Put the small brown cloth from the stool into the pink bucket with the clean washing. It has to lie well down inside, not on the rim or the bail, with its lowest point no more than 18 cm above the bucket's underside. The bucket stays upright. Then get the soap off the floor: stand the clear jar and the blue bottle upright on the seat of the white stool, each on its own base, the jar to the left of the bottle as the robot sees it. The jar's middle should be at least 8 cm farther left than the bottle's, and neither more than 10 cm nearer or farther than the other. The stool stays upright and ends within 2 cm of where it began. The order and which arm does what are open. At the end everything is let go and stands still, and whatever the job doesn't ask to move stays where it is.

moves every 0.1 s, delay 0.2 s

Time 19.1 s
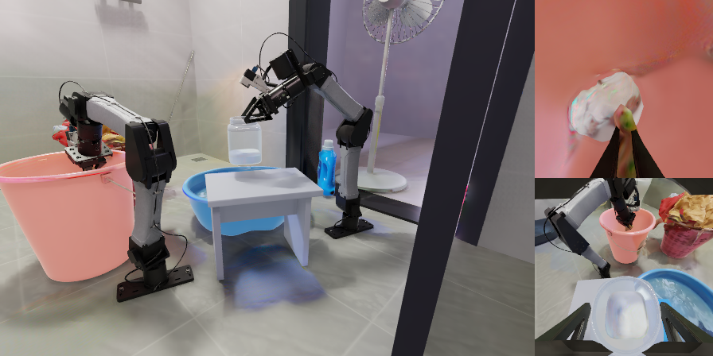C519 R482530453416552484481499598092 L363575446464589528555496583014

R489506472499500500490 L493524485496494501490
R491509478499501500490 L494522486496495502490
R493508486 L494514489497496503490
R494510493499503501490 L495509491497497504490
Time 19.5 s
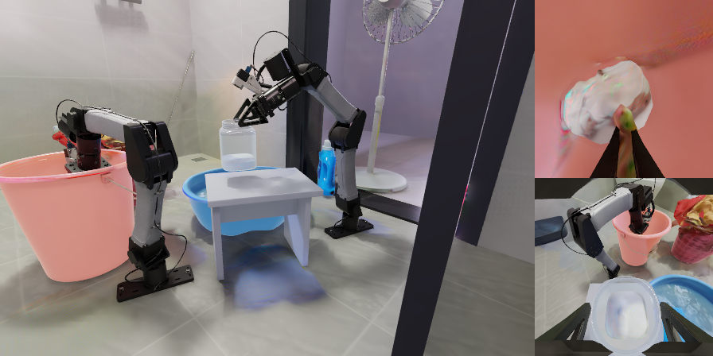C519 R479531441417552480476499597092 L363586444469592523552497585014

R495517498500503499490 L494506491498497505490
R498521501501503498490 L494507491498497505490
R503512503 L493505491498497505490
R507501505499503502490 L493500492498497506490
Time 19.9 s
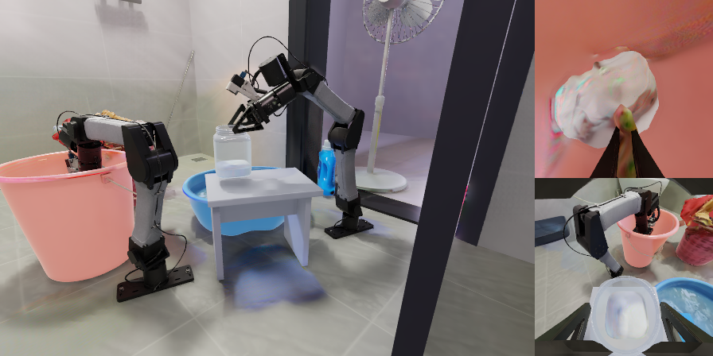C519 R475538438418554480475499597092 L364592444472594521552496585014

R509497507498503503490 L493499492498497506490
R509497508498503503490 L492499493498497506490
R509500508498503502490 L492500493498498506490
R508503508499503501490 L492500493498498506490
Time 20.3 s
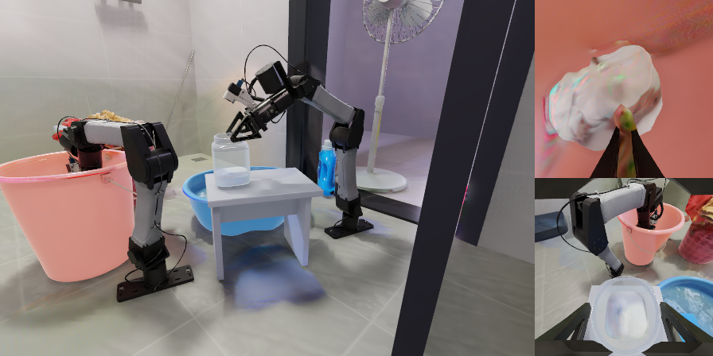C519 R475540437418553479475499597092 L364594443473594520551496586014

R507501507499503501490 L492499493498498506490
R507498507499503501490 L492496493498498507490
R507496507499503501490 L491495493499498507490
R507497507499503501490 L491494493499498507490
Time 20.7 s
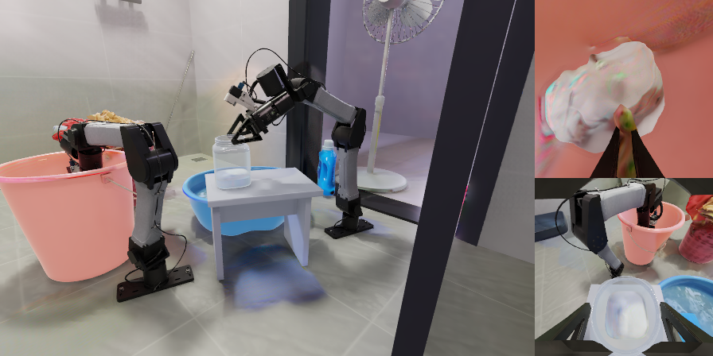C519 R475541437418553479475499597092 L365595443474594520551496586014

R507496507499503502490 L492494493499498507490
R507496507499503502490 L492493494499498507490
R506497506499503501490 L494494494498498506490
R503497505 L496496495498499504490
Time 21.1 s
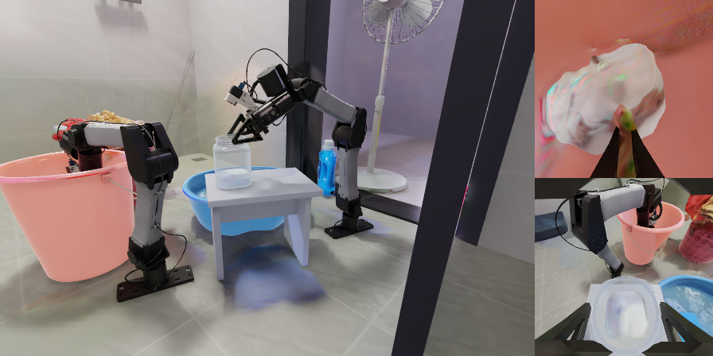C519 R476541438417552480476499597092 L363594442470593520551498586014

R501499503 L497498497
L498499498
hold
hold
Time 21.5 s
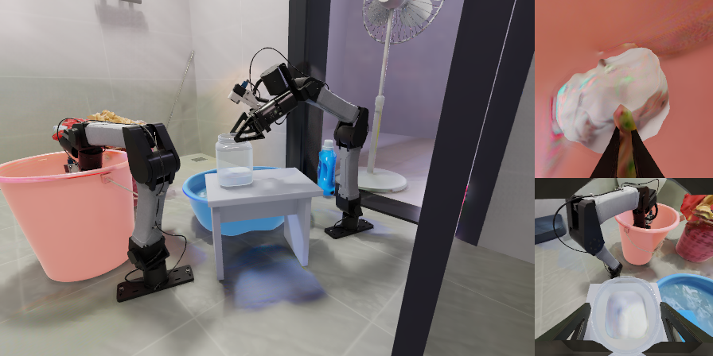C519 R477540439417552481478499597092 L363594441468593518549500587014

hold
hold
R500500500500500500514 L500500500501500500540
R499501500 L500500500501500500540
L501501500501500500527
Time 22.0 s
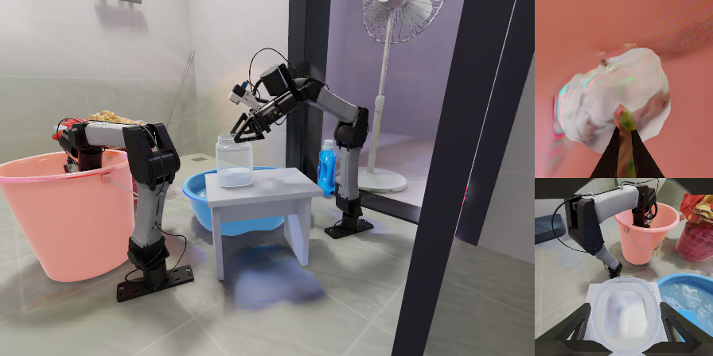C519 R477540439416551481478500597092 L362594441467593518549501587039

R500504500 L501502500
R498495499500500502500 L500490501501500501500
R497483498499500505500 L498477502502500502500
R501478504499502507500 L496462503503500505500
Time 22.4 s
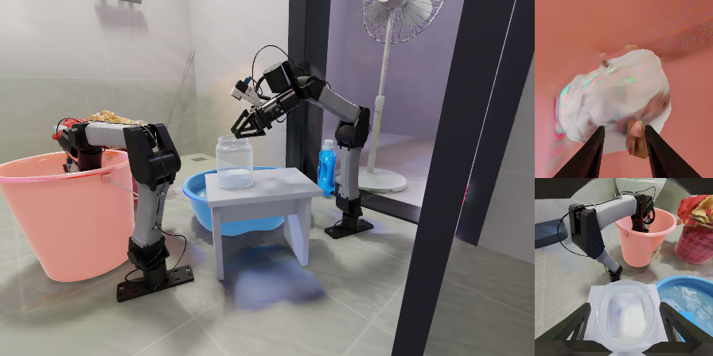C519 R477537439414548481478500598092 L362593441467593518549501587052

R506475510499503508500 L492450506505500508500
R510477514500504507500 L492451506505500508500
R514488519501506505500 L494452505504500507500
R514502521502507501500 L495454505504500507500
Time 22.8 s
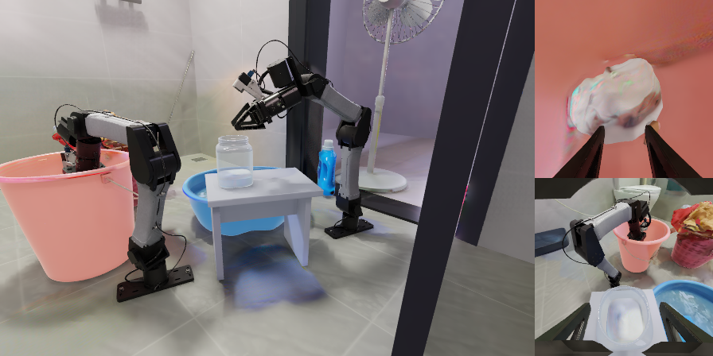C519 R480528443410539483482501598092 L362579441460589522549501587052

R513514521502508498500 L495454505504500507500
R511520521502508496500 L496454504504500507500
R511521523502509496500 L497453504505500507500
R510518522502509497500 L497459504504501506500
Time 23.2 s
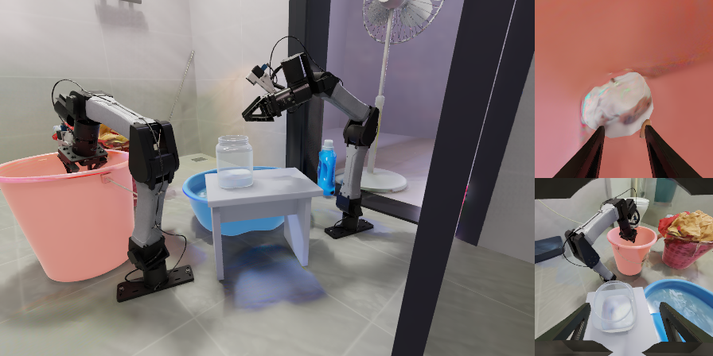C519 R486528449408537489488500599092 L361566441454585525549501587052

R513517526501510497500 L498465504504501505500
R516518530501512497500 L498470504503500504500
R518520535501513497500 L498481503502500503500
R518521538501514497500 L497490503
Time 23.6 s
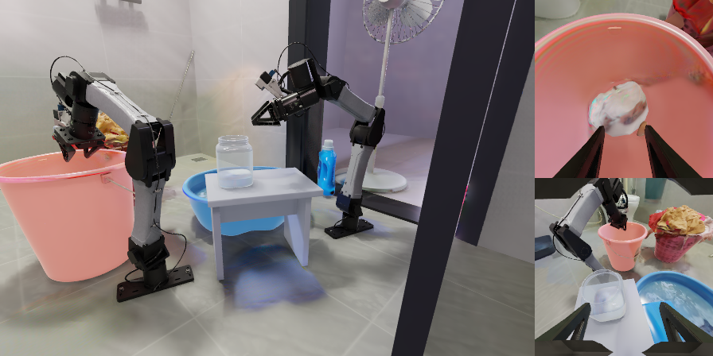C519 R493532457408538497497500600092 L361553442448580529549501587052

R518522539501515496500 L498496503
R518522538501515496500 L498497503
R518523538501516496500 L498497503
R518523538502516496500 L498497503
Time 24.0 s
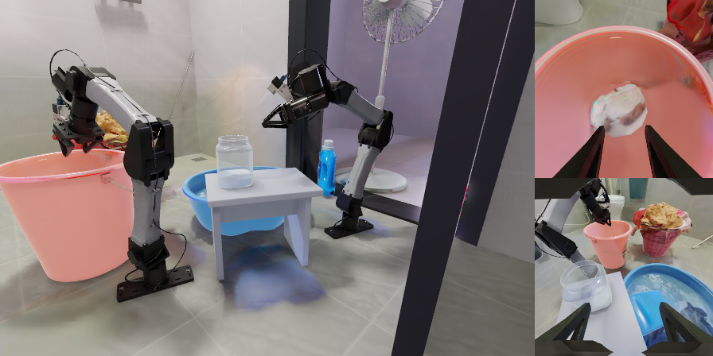C519 R501534467408538508509501600092 L361552442447580529549501587052

R518523538502516495500 L498497503
R518523539502517495500 L499498502
R518522538502517496500 L500500501
R519522538501517496500 L501500501
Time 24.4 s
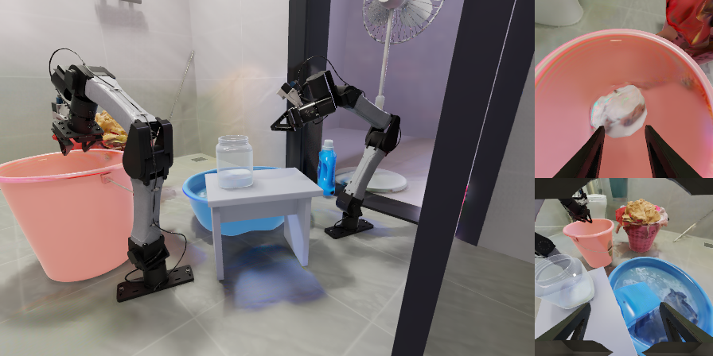C519 R510539480410538523526501597092 L360551442447580529549501587052

R519522538502518496500
R519521538502518496500
R519521538502518496500
R520521538502519496500
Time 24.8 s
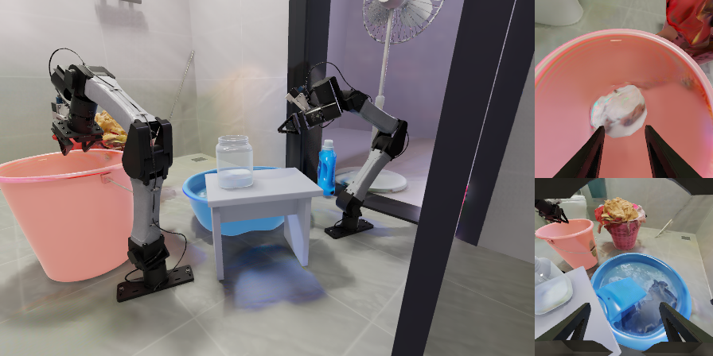C519 R517542491415537536540502592092 L360551442447580529549501587052

R520521538502519496500
R520520538502519496500
R520520538502519496500
R520519536502518496500
